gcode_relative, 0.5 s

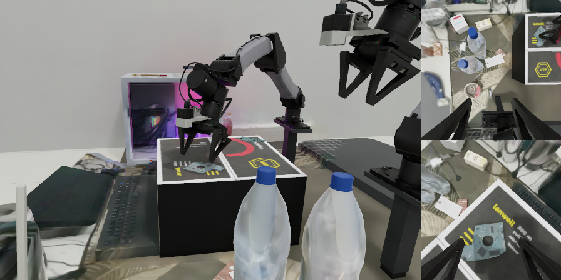R 456 93 255, 36 37 -86, 71 -71 -1, 91. L 213 363 447, 41 -1 -91, -1 -100 1, 69. Camera 543 806 507, -16 -94 -29, -99 16 1

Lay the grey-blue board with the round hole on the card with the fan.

T1 G91 G1 X0.0 Y0.6 Z-13.9 A0.0 B0.0 C0.0 S92.0
T2 G91 G1 X0.0 Y0.0 Z0.0 A0.0 B0.0 C0.0 S68.9
